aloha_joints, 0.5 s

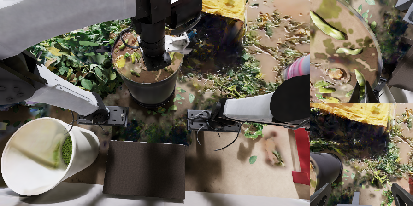R joints -12 78 98 -83 -7 -12, 281 -270 495, 46 2 -89, 2 -100 -2, 95. L joints -58 86 79 -82 0 12, 138 11 366, 1 -2 -100, -94 -35 0, 9. Camera -87 -9 745, 27 4 -96, 5 -100 -3
[-1.007, 1.503, 1.385, -1.431, 0.004, 0.208, 0.10, -0.207, 1.354, 1.702, -1.450, -0.115, -0.202, 1.00]

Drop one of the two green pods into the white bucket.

[-1.004, 1.500, 1.410, -1.493, -0.001, 0.211, 0.07, -0.207, 1.354, 1.702, -1.450, -0.115, -0.202, 1.00]
